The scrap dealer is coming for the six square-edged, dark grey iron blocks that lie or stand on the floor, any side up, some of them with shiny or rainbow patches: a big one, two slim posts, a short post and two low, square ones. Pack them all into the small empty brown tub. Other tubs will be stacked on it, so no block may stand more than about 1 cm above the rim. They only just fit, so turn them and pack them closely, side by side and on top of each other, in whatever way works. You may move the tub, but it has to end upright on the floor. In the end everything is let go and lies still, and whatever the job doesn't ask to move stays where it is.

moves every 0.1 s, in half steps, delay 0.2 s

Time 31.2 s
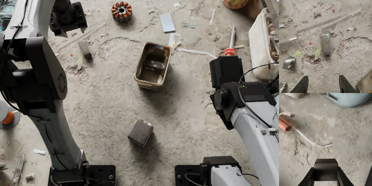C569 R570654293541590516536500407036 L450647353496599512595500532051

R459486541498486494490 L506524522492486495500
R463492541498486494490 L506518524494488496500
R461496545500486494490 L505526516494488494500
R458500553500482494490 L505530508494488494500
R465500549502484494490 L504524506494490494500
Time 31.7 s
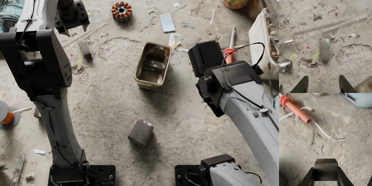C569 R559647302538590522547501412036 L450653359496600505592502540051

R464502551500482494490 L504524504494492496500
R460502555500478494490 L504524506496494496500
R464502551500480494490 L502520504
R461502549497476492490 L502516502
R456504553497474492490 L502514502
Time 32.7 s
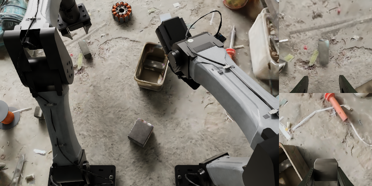C569 R542647323533589533567502426036 L450657359498600501590502544051

R450508552496472496490
R453508548496474496490 L500496502
R451510550496472496490
R448510554496472496490
R453510548496474496490
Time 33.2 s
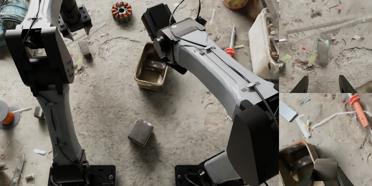C569 R532646334528588538577502437036 L451659359499600500589501545051

R451512546496472496490
R451512546496470496490
R461510537498474498490
R464512531496472496490
R466512529496470496490
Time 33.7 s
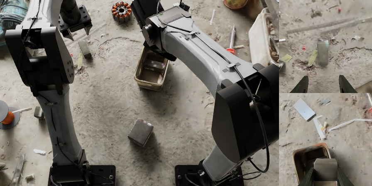C569 R523646344523588542586502448036 L451659359499600500589501545051

R470512526496474496490
R473516520496474496490
R475518520496474498490
R479524516496476498490
R484528507496480498490
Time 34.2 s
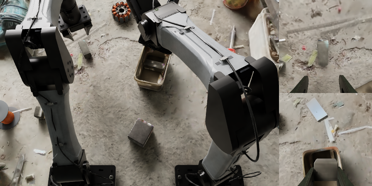C569 R519647349518588544592501460036 L451659359499600500589501545051

R492532503496482498490
R498536496494486496490
R501546488490490495490
R503550484490492495490
R503548486490494497490
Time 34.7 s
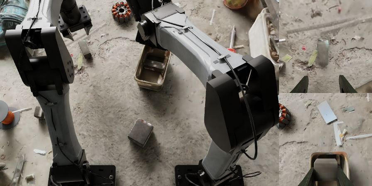C569 R516647352512587548595503470036 L451659359499600500589501545051

R505546484490494497490
R503540486490496497490
R503538486490496497490
R503536488490496497490
R503536488490496497490
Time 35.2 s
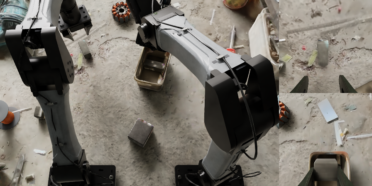C569 R515649352512587548596503471036 L451659359499600500589501545051

R503532488492496497490
R503522492494498496490
R502508498
hold
hold
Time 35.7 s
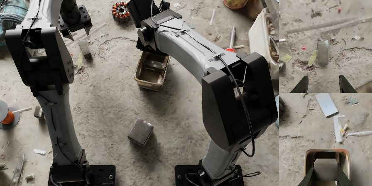C569 R516653350512589544596500473036 L451658359499600500589501545051

hold
R502502502 L498506500
R504506504 L496512500
R504518504 L498528496
R504528504500502500490 L499544490
R508542499 L501560482494502498500
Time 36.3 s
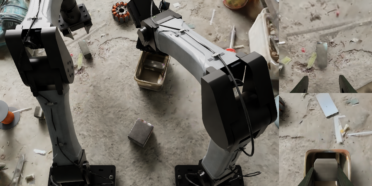C569 R516653350512589545596500473036 L451659360498600502589500545051

R508548497 L501564482
R508550495 L502560478494502498500
R508550495 L503550480494502498500
R508548495 L503540480494502498500
R506542494 L503534482
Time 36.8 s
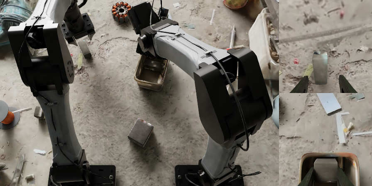C569 R515662351512588545596501473036 L451671361498600504589500545051

R506532494 L503528482494502498500
R506526494 L503524480494502498500
R504522496 L503522482494502498500
R504522496 L503520480492502499500
R504518496 L503516482494502498500
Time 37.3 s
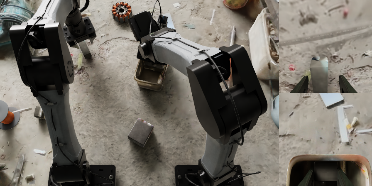C569 R516668350512589545596501473036 L451675361498600504589500545051

R504518496 L503516482494502498500
R502518496 L503516482494502498500
R502516496 L503514482494502498500
R504516494 L503514482494502498500
R504514496 L501508486
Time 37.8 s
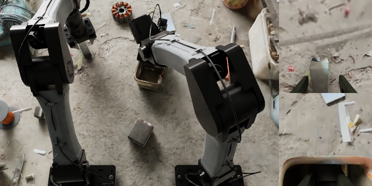C569 R516671350512589545596501473036 L451676361498600504589500545051

R502510496 L502502494
R502508496
R502504498
R502504498
R502504498
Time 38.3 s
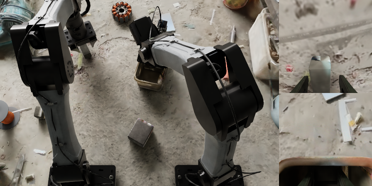C569 R516673350512589545596500473036 L451677359499600501590500544051

R502504498
hold
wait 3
R500500500500502500514 L500498500500498500460
R500500500500502500506 L500498500500498502460
L500498500500500500471
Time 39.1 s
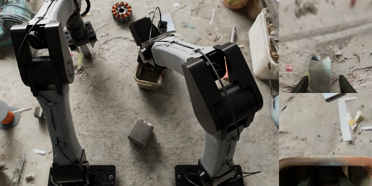C569 R516673350512589544596500472036 L451677359499600501590501544040

L502498500500500500475
L502498500500500500474
L502498500500500500474
hold
R495486510504500502500 L499480512506500502490
R491472519506500502500 L498460524510500501490
R491462519506500504500 L498462524510500501490
R491454519506500504500 L496462528512498501490
R493446513 L496466528512500501490
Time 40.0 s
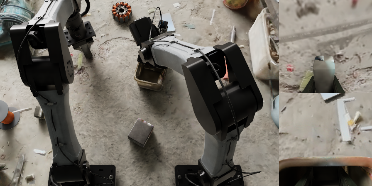C569 R516673350513589545596501471042 L451677358499600501590501544027

R493434511506498504500 L498468526512500501490
R493418511508498503500 L497464520510500501490
R493402511508500505500 L499460512506500502490
R500392504508492505500 L511444509506494500490
R506390498505484508500 L521430509506488500490
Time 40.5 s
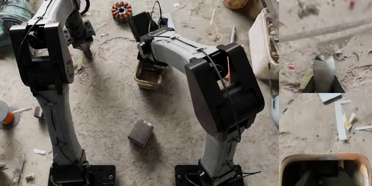C569 R517668349515590541596497471042 L451676359499600501590501544027

R519392483499470508540 L541410509510480501490
R526394474493458509540 L563394509512476501490
R528414468493454509527 L579396506514474501490
R520432470495454510509 L579406506514472501490
R518450467495454508500 L572418501510472499490
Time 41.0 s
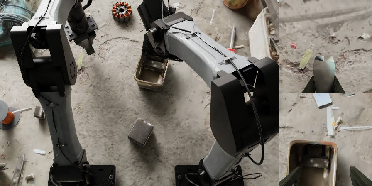C569 R523654344511592537598496481083 L457665356499600497586503551027

R512468467492462507500 L550438502508476499490
R521482454490462505500 L556454502508474499490
R530490444488460505500 L568462497508472499490
R539492435488458505500 L582462492506472500490
R540488437490456505500 L592464491508472499490
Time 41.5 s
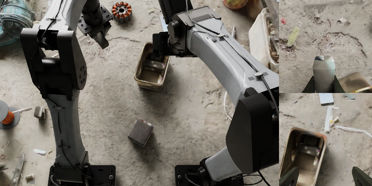C569 R528647340503594534600497499088 L469656354499600498579502561027

R537488435488452505500 L592466493510470499490
R535490435488452505500 L586472494510468499490
R535490435490452505500 L584474492510468499490
R535490435492452503500 L586474494508466497490
R536492437492452503500 L584476494508468497490
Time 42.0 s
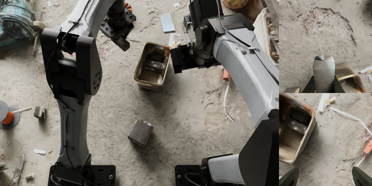C569 R541646327497597523598498521088 L489654350498600497569503573027

R538492437492450503500 L586480494508466497490
R539494435492450503500 L587496490504466500490
R534494439494452502500 L578502490500468500490
R532492442494450502500 L572514495498466500490
R530494444492448501500 L562526496496464500490
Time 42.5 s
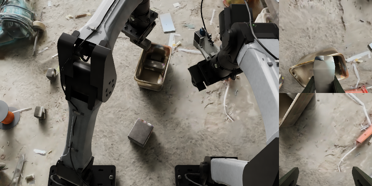C569 R552646314495599512591499542088 L506648347500600502556499583027

R525496452494454502500 L548532499494468502490
R519496459496454500500 L540530497496472502490
R515496461496456500500 L532528502498474500490
R513496465496458498500 L526526500498478500490
R510496473498466498500 L520528503498484502490
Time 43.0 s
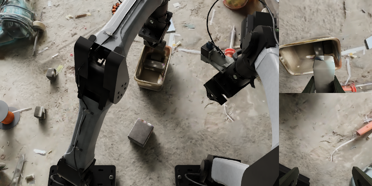C569 R561645305496600505578500562088 L516648345500600501540499592027

R506496475496466498500 L516534505496486502490
R506496475496468496500 L512540505496488502490
R506496477496468496500 L510546505496488502490
R507496481498470496500 L508550501494490504490
R503496486498472496500 L504550494490494507490
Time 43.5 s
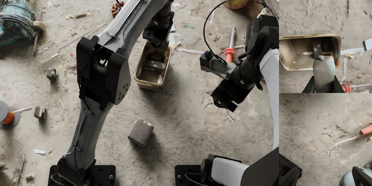C569 R563645301498600500565501576088 L519649346501600502531497595027

R499496488498474498500 L504548496492496505490
R497496490498478498500 L506548498494498504490
R493496490498484500500 L504542496492500505490
R493496492498490502500 L504532496494500504490
R491496493500492504500 L506528498494500504490
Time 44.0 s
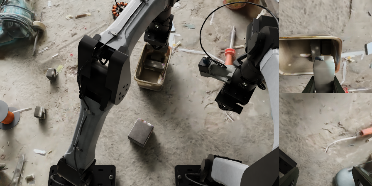C569 R565645300503600498555500584088 L519653346501600501528498596027

R492496495500492504500 L506528496494500504490
R492496495500494504500 L506528498
R492496497500494504500 L506528498
R492496499 L504526498
R492496501 L502520498
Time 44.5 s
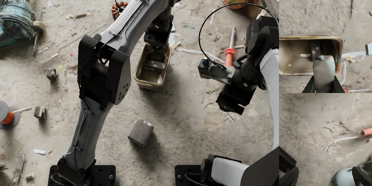C569 R566645299503600497552501585088 L519653346501600501528499596027

R494496500 L500508500
R494496500 L500500502
R496498500
hold
hold
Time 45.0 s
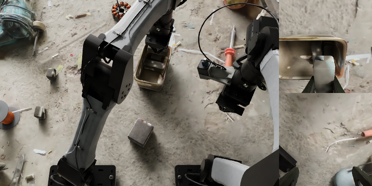C569 R565645299502600497551502586088 L519657345499600498528502596027

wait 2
L498502502
L496508502500498502490
L494520502
L494530502
L492546499
L489548493494498504490
L490536495494498504490
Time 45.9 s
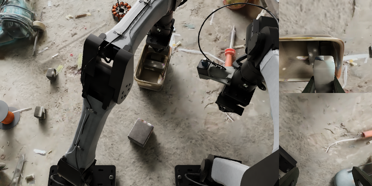C569 R565645299501600497551502586088 L520658347500600500527500596027

L492538495494498504490
L492544497494498504490
L492550497494498504490
L492552497494498504490
L492556497494498504490
L492562499494498506490
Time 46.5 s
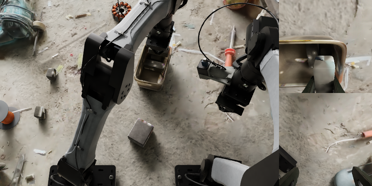C569 R565645299501600497551502586088 L520661347500600500527500596027

L492564499492498507490
L492568497492498507490
L492570495490498507490
L489570493490498507490
L487570489489498509490
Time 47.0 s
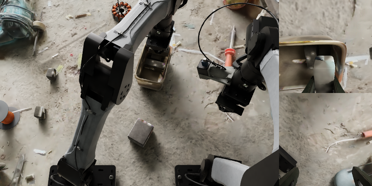C569 R565645299501600497551502586088 L521661348501600502527497596027

L487570489489498509490
L487570489489498509490
L487568489489498509490
L487568489487498509490
L487568489487498509490
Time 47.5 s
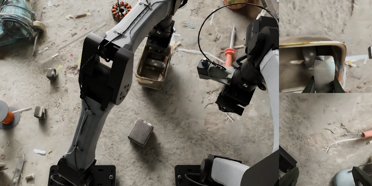C569 R565645299501600497551502586088 L521661348502600503527496596027

L487568489487498509490
L487568489487498509490
L487568489489498509490
L487568489489498509490
L487568489487498509490
L487568489487498509490
L500500500500500500490
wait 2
L504504504
L504504504
L504504504
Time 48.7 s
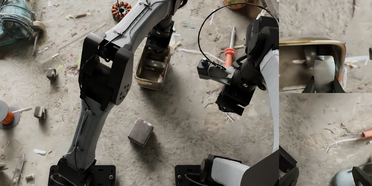C569 R565645299501600497551502586088 L520661347501600503527497596027

L509488509504500496490
L511474513508500493490
L509470509506500496490
L502470498500500498490
L493478486494498502490
L490486479490498505490
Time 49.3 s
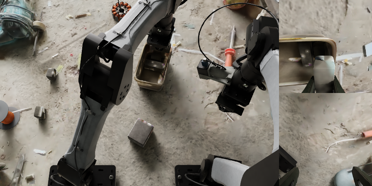C569 R565645299501600497551502586088 L522659350503600506527493596027

L493490484492498503490
L493496486494500502490
L493498486494500502490
L491502481492500503490
L488504479490500505490
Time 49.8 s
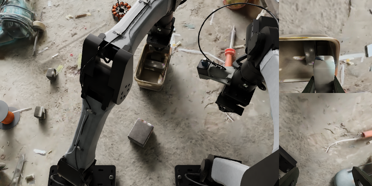C569 R565645299501600497551502586088 L521658348501600503526496596027

L488504477490500505490
L488504479490500505490
L491504481490500503490
L491504481492500503490
L491504483492500503490
L489504481490500505490
L493500484494500502490
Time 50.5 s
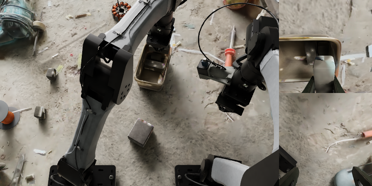C569 R565645299501600497551502586088 L520658348501600502526497596027

L497500492
hold
L498496498
L500494500
L500494500
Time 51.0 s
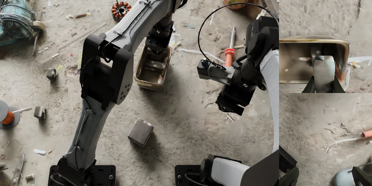C569 R565645299501600497551502586088 L519659345499600499526502596027

L500494502
L500496502
L500494500
L500496500
L500496500
L500496500
L494504496498500502490
L491512493496500504490
L491510493
L494512496
L494512500
L496508504
L496504506
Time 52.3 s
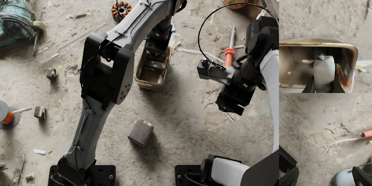C569 R565645299501600497551502586088 L518662343497600495526505596027

L499502508
L501496510
L501490512506500498490
L501490514506500498490
L501490512506500498490
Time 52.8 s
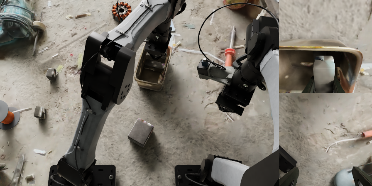C569 R565645299501600497551502586088 L518664343497600495526506596027

L501490512506500498490
L501490512506500498490
L501490510
L501490510
L499490508
L499490508
L500490506
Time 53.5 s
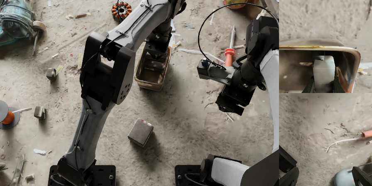C569 R565645299501600497551502586088 L518664344497600496526505596027

L500490504
L500490504
L500490504
L500490504
L500490504
L500492504
L500494504
L500496504
hold
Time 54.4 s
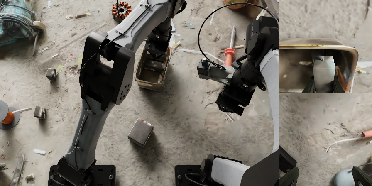C569 R565645299501600497551502586088 L519663344498600497526504596027

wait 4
L500506500
L500510502
L500518504
L500526506
L498526502
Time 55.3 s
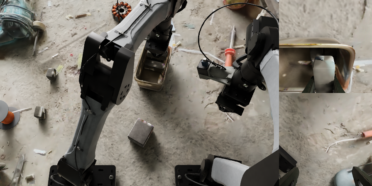C569 R565645299501600497551502586088 L519663345499600498527502596027

L496532498
L498538500
L498544500494500502490
L498550500494498502490
L498554500494498502490
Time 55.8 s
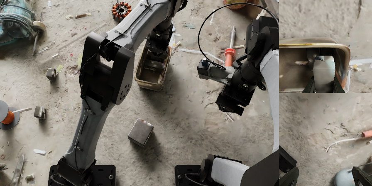C569 R565645299501600497551502586088 L519663346499600500527500596027

L498556498492498503490
L500556494490498503490
L501554492490498503490
L501554492490498503490
L501554492490498503490
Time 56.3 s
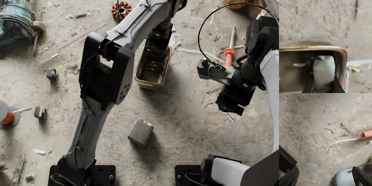C569 R565645299501600497551502586088 L519663347499600502528498596027

L499554492490498503490
L499554492490498503490
L499550490488498501490
L499548488488498501490
L499542488490498503490
L499542488490498503490
L499536490490498503490
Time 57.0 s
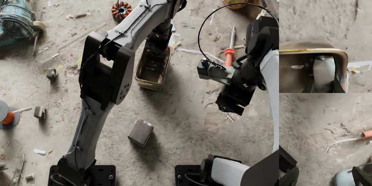C569 R565645299501600497551502586088 L519665348499600502528498596027

L497524492492498503490
hold
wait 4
L500498498500500500514
L500498500500500500506
hold
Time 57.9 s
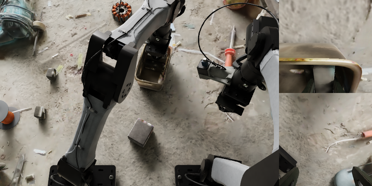C569 R565645299501600497551502586088 L519670347498600498527502596027

L500496500
L502492502
L500492502
L500492502
L503480508504502498500
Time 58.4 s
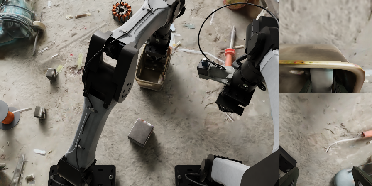C569 R565645299501600497551502586088 L519671347498600498526503596033

L509468513508502495500
L509458515508502495500
L507454512506502498500
L505446510506502498500
L505444508
L490438501504500500500
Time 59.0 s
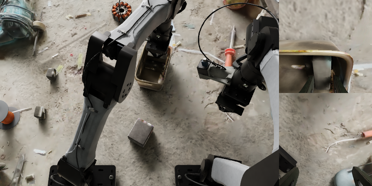C569 R565645299501600497551502586089 L520666347499600499526501597033

L478434500502498500500
L454446495502498500526
L432454501506498500526
L411464492504498500512
L405464491506500498500
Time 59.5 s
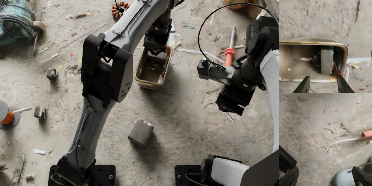C569 R565645299501600497551502586089 L516657346498600496525504597052

L407468487506502498500
L409472485506502500500
L411476484506504500500
L413476484506504500500
L411474484506504500500
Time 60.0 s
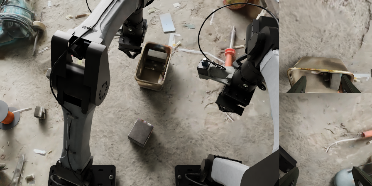C569 R565645299501600497551502586089 L498656344498600495521505598058

L409476487508504499500
L411476486508504499500
L409478485508506499500
L411478484506506500500
L411480484506506502500
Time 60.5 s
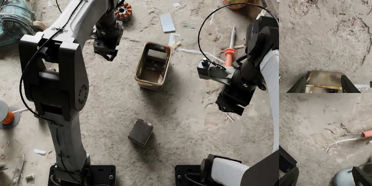C569 R565645299501600497551502586089 L481655341498600495518505598058

L413480484506506502500
L412482482508506501500
L410480482508506501500
L410480482506506502500
L411482484506506502500
